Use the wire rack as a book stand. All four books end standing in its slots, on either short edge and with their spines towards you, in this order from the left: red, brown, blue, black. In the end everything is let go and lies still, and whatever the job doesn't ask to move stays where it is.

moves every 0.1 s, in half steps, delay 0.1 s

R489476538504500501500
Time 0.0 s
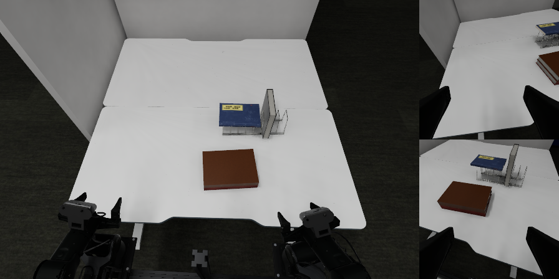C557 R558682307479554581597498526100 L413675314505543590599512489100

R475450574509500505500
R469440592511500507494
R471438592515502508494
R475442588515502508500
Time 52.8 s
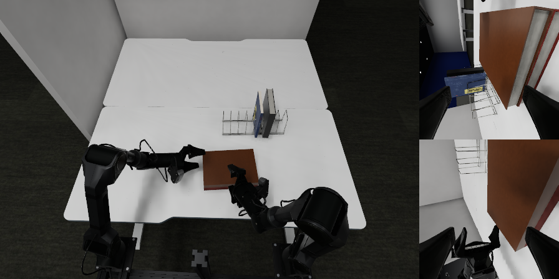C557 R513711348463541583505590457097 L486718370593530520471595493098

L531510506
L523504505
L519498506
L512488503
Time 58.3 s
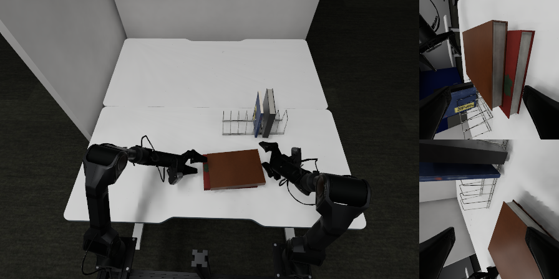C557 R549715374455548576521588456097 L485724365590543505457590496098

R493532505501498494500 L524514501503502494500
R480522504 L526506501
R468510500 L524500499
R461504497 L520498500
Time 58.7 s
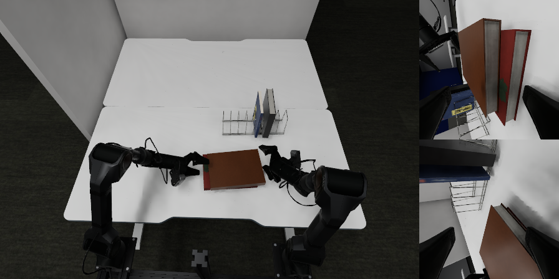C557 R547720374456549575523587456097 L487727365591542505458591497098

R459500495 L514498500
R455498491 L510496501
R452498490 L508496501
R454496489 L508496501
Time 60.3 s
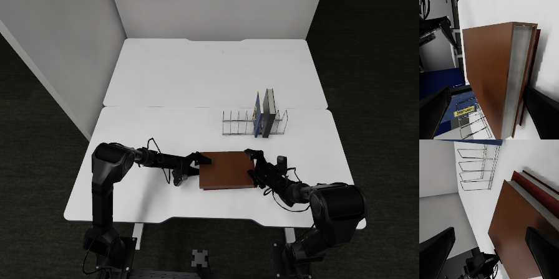C557 R529710364453544577515590458097 L489726365591540504460592498098

R436484488506508513500
R438490484503510512500
R442496475501512510500
R446500470501512508500
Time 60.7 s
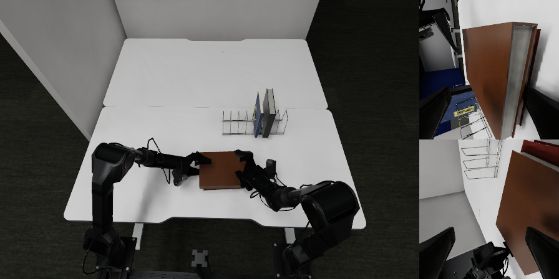C557 R517708361453539580506591459097 L489726365591540504460592498098

R455504461500514504500
R460508455500514502500
R471512447500516498500 L500486500
R481516444500518496500 L500472500
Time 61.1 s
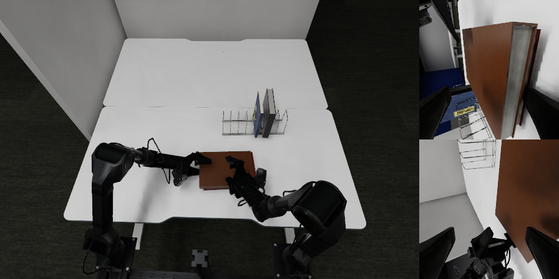C557 R509710354458538582501591459097 L489726365591540504460592498098

R487518447499516492500 L502460500
R494520452501516492500 L504450500
R488522467501510494500 L506450497
R480522482501506496500 L506448497
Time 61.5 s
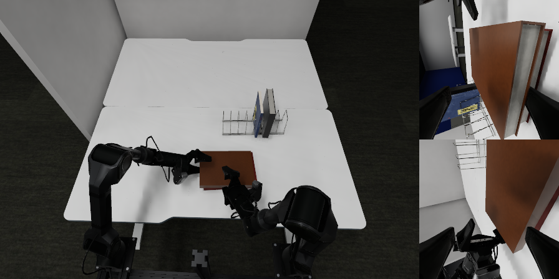C557 R507713345466539585502591459097 L490720365592539505461592497098

R481514494 L506464499
R480506500 L506466501
R482502500 L506468501
R484502500 L504468501
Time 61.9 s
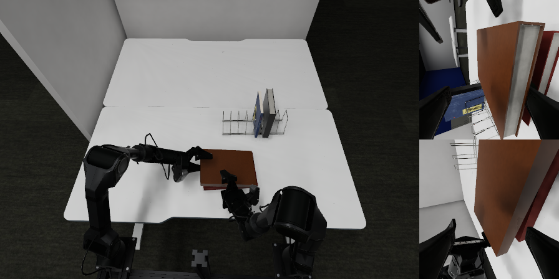C557 R506716345467540586503591459097 L490715365592539504461592497098

R488500499 L504470501
R490498501 L504472501
R490496501 L504474501
R492496501 L504476501
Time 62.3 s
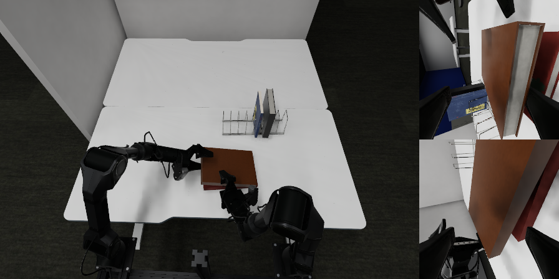C557 R505716345467540586503591459097 L491712365592539504461592497098

R492496501 L504478501
R492496501 L504478501
R494496499 L502484502
R496498499 L502488502
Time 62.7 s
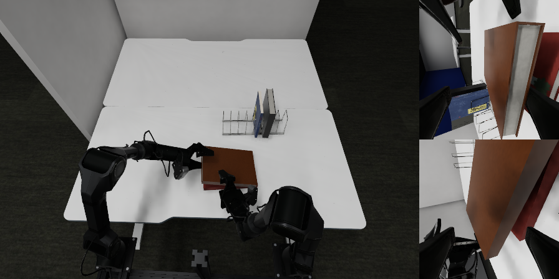C557 R504716345467539586502591459097 L492710365592539504461592496098

L500490502
L500490502
L500490502
L500490502
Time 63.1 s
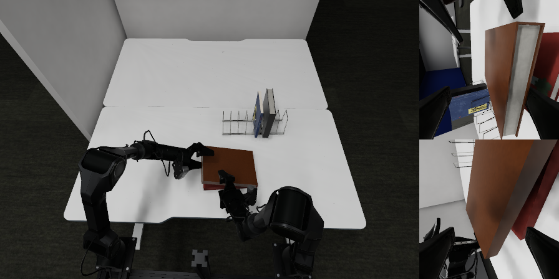C557 R504716345467539586502591459097 L492710365592540504461592497098

L500492502
L498496502
hold
hold
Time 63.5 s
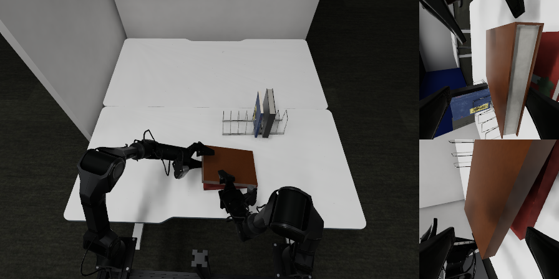C557 R504716345467539586502591459097 L492709365591540504460592498098

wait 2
R502504518500502500500
R504510536
R504514546500502500500
R500516546
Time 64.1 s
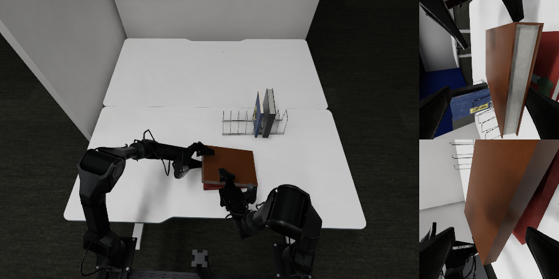C557 R505717349469539587502591459097 L492709365591540504460592498098

R497516545
R497516543
R496514535
R497512525
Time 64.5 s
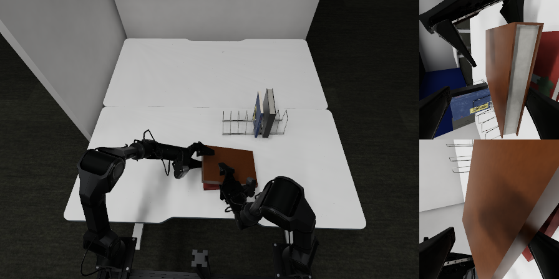C557 R504720356469539587502591459097 L492709365591540504460592498098

R498500514 L494528501
R499488510 L488554499
R501482508 L486578498
R499480506 L483592496
